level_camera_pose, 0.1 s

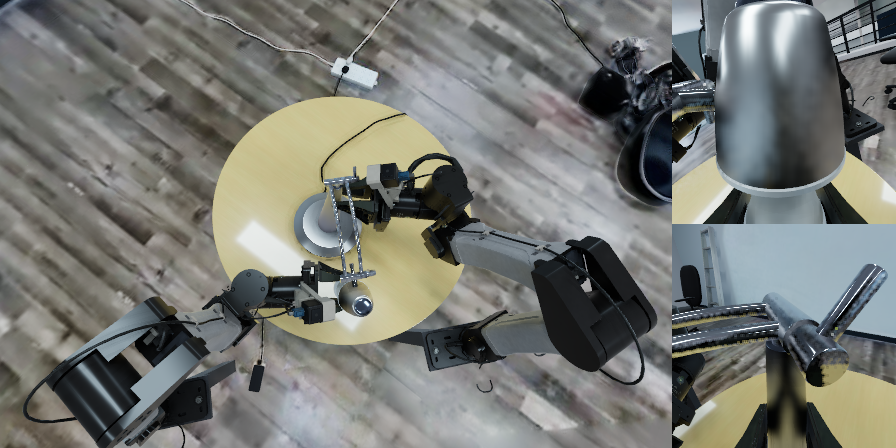R 55 593 226, -100 3 7, 7 4 100, 27. L 84 646 65, 100 -1 3, 4 40 -92, 47. Camera 775, 8 96 28, 100 -8 0
R514648306400503507507504600027 L521661266600499503504540408047

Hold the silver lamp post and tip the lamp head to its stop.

R513647306400503506506499600000 L520658263600498506506506400004
